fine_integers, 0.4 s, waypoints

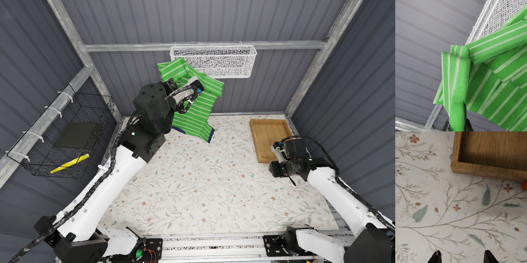R 283 -298 103, 42 3 -91, 8 -100 0, 37. L 409 137 491, 100 -8 4, 0 -43 -90, 12. Camera -54 60 794, 64 -1 -77, -2 -100 -1
28343,-29837,10344,-30485,-1252,-6758,3652,40946,13655,49117,-14639,10182,-16103,1156

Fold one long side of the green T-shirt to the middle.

28348,-29836,10351,-30482,-1251,-6777,3766,44160,17416,55865,-12701,7801,-17293,0
